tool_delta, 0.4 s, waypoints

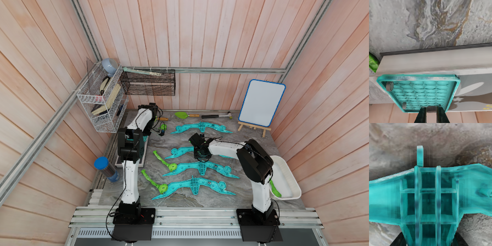R 117 865 474, 2 92 38, 100 -2 0, 43. L -254 798 581, -37 93 5, -11 1 -99, 10. Camera 886, 1 76 65, 100 -1 0

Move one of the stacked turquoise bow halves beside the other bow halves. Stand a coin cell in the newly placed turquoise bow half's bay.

R496498507501499500514 L487507485498492501496
